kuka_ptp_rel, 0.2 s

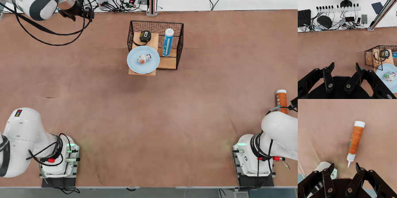R joints -41 -21 -6 -161 -5 122 -44, 178 -729 146, -24 19 -95, 0 -98 -19, 78. L joints 85 17 -110 -119 29 129 -33, 584 352 355, 34 -3 -94, -8 -100 0, 80. Camera -89 22 1038, 35 1 -94, -1 -100 -1

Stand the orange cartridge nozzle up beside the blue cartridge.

R: PTP_REL {A1 -1.69, A2 3.52, A3 -1.70, A4 -0.83, A5 0.62, A6 4.22, A7 1.63}
L: GRIP(80.2)
